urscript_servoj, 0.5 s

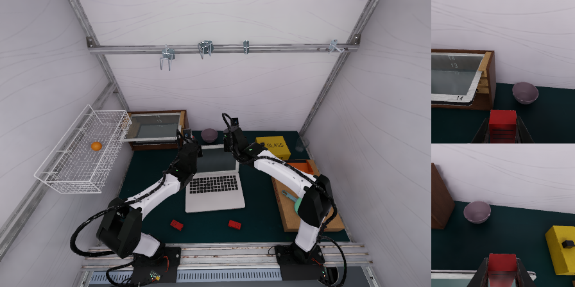R joints 41 105 96 -26 32 19, 449 -31 271, 88 5 -48, 8 -100 3, 26. L joints -30 84 56 15 -33 -10, 436 165 274, 98 7 -18, 7 -100 0, 27. Camera -134 52 890, 66 0 -75, -1 -100 0
servoj([0.7089, 1.8378, 1.6752, -0.4491, 0.5630, 0.3378]) # right
rq_move(185) # right
servoj([-0.5229, 1.4683, 0.9801, 0.2590, -0.5797, -0.1749]) # left
rq_move(182) # left

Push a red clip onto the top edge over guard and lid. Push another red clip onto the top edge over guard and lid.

servoj([0.7103, 1.8377, 1.6674, -0.4054, 0.5636, 0.3473]) # right
rq_move(254) # right
servoj([-0.5218, 1.4657, 0.9824, 0.2552, -0.5750, -0.1758]) # left
rq_move(255) # left
